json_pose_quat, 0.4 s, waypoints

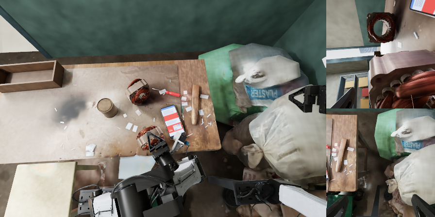R 280 -347 321, 48 2 -88, 2 -100 -2, 95. L 225 120 97, 84 51 -17, -15 -7 -99, 76. Camera 113 78 727, 35 -2 -94, -5 -100 0
{"right": {"position": [0.280, -0.347, 0.321], "rotation": [0.010, -0.969, -0.007, -0.247], "gripper": 0.095}, "left": {"position": [0.225, 0.120, 0.097], "rotation": [0.565, -0.662, 0.383, -0.311], "gripper": 0.076}}

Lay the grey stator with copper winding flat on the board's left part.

{"left": {"position": [0.228, 0.123, 0.095], "rotation": [0.564, -0.661, 0.383, -0.312], "gripper": 0.075}}
